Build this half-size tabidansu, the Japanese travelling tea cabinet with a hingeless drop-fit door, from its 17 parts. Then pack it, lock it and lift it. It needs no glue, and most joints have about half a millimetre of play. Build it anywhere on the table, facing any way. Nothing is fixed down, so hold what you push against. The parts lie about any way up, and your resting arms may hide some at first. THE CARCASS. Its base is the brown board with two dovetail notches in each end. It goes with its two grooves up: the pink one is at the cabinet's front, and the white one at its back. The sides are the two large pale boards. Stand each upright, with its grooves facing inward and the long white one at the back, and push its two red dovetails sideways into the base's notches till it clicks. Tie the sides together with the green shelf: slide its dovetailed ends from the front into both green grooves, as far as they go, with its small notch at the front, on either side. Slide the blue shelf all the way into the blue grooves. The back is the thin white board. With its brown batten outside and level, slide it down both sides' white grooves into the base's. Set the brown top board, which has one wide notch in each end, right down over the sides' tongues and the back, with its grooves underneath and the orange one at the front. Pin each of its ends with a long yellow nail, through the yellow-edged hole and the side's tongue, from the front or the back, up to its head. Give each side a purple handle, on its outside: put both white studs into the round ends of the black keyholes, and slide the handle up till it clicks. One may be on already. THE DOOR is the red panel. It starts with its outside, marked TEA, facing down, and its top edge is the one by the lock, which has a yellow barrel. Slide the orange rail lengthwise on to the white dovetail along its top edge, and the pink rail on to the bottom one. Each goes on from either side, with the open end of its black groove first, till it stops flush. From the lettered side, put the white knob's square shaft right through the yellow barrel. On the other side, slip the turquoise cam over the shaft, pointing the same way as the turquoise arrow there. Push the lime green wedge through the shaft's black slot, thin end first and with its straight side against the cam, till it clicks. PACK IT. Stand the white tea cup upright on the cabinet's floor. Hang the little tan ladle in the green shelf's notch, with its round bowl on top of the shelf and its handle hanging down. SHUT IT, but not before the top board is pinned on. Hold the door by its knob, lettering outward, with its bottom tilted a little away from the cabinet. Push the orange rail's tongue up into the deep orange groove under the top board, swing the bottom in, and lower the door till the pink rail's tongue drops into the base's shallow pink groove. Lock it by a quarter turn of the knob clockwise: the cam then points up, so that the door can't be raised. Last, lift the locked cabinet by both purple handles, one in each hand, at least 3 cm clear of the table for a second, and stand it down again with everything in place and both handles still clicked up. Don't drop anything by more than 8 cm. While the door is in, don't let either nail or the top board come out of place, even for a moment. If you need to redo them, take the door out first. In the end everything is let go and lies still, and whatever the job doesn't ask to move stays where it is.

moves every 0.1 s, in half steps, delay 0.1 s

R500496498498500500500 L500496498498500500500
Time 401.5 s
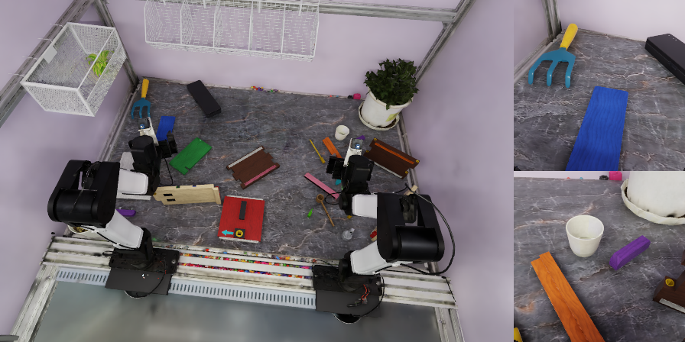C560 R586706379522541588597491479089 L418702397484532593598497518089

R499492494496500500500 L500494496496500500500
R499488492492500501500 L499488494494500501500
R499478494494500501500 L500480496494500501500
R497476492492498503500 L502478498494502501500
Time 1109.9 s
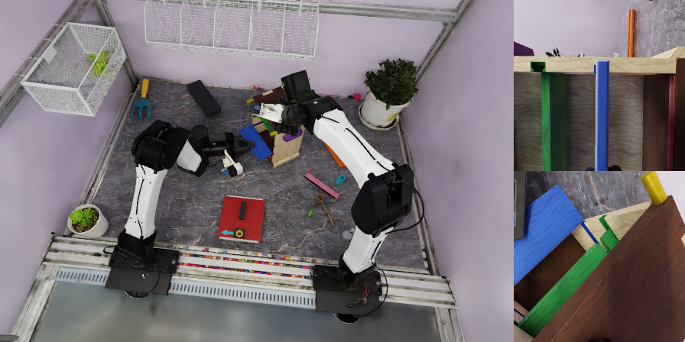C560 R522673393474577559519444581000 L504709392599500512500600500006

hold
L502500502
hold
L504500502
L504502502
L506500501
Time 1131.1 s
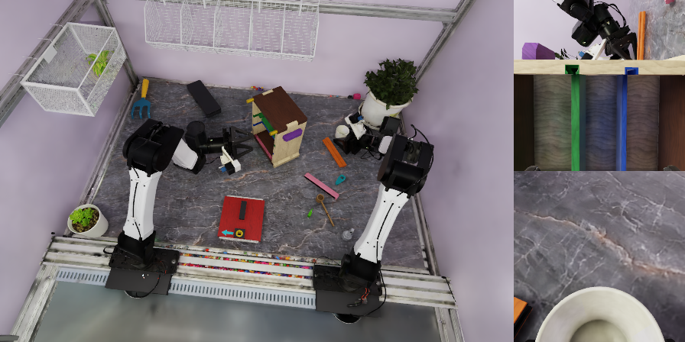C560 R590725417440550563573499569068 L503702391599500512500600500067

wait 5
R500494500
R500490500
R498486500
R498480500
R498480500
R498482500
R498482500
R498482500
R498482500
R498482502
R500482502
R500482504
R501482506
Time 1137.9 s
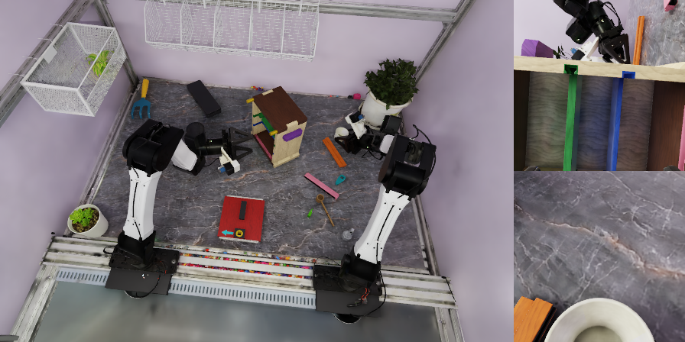C560 R587721412439551561573504569048 L502704390599501512500599490067

R483432458507508487500 L489496489467498496500
R473440461506508485500 L487494487467496496500
R464452452502508486500 L485494488465496496500
R457452455504508485500 L485488490467496496500
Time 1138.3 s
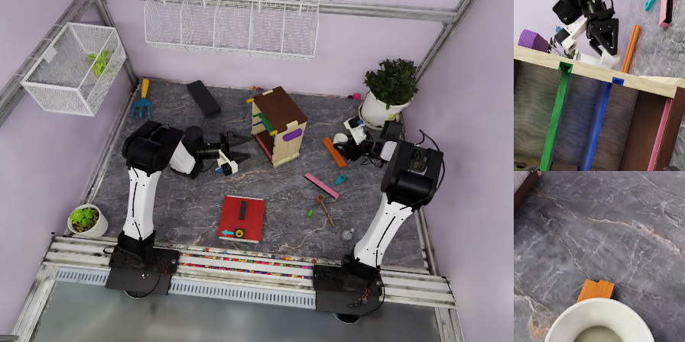C560 R582716401441554561574506567048 L500707387599502513501596471067

R457448461506508485500 L485482492469496495500
R460452462508510485500 L485480492469494495500
R456452465508510485500 L485482492469494495500
R452456465508510485500 L485486492467494494500
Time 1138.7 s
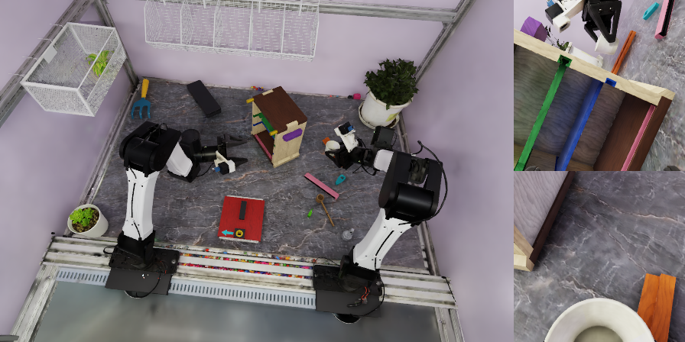C560 R573713390443557559575506566048 L498708385599504514503589454067

R454458469511512487500 L485486492469494495500
R450458471511514487500 L485486492469494493500
R451460473513516488500 L485484492469494493500
R451460477513516488500 L487484491469494493500
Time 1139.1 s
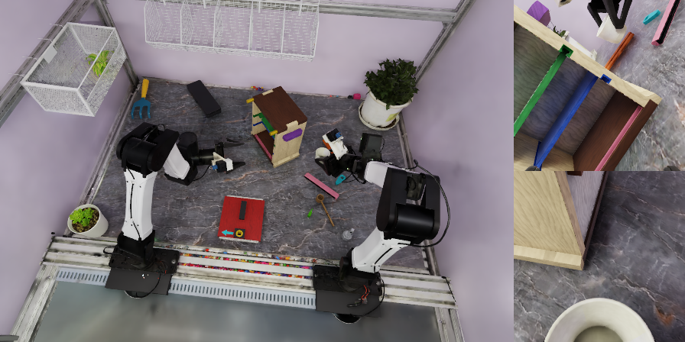C560 R562710381446560559576505565048 L495709383598506517506579439067

R450460482515518490500 L487482491469494493500
R446460488517520492500 L487482491471494493500
R447460492517520494500 L485482492473494495500
R445458498520522496500 L485484492471494495500
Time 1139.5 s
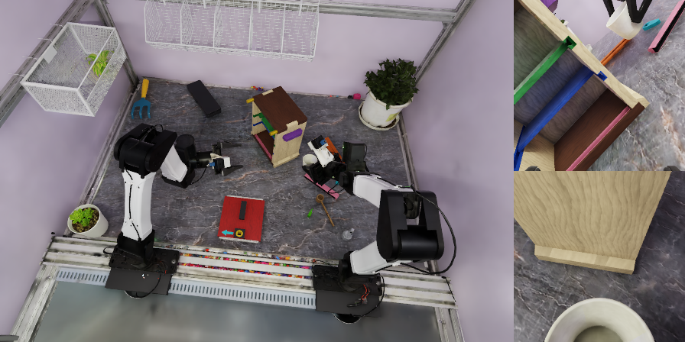C560 R550709373449562560577503563048 L493710381598507519509566425067

R444456504522522500500 L485484490471494493500
R440456507524524501500 L487488489469494493500
R435458515527524503500 L487490487469494493500
R434456522529524507500 L487486489471494493500
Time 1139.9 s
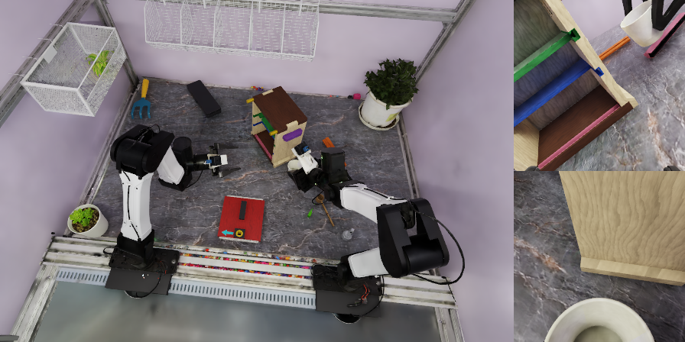C560 R537709367451562562579501561048 L491711379598509520513552416067

R433454528529524511500 L487484491473494493500
R457460533525522509500 L489482495481496494500
R456472537523520509500 L489484495481496494500
R448476542523518511500 L489484493479496494500
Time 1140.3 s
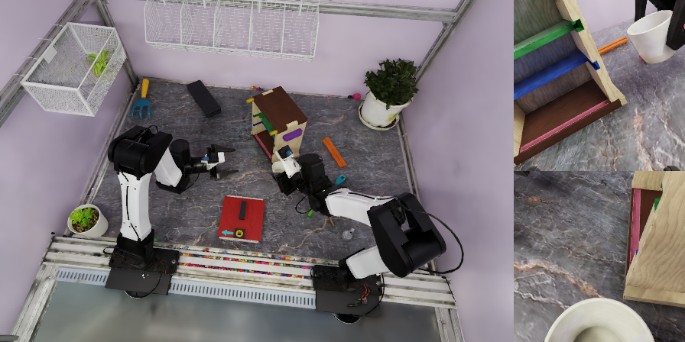C560 R525709366452557566581500559048 L489712377597510522516537409067

R426480543524516513500 L488486487475494495500
R446466542524514513500 L491484491483496496500
R448458560526514515500 L491486489479496494500
R448458570528514517500 L487490489473494495500
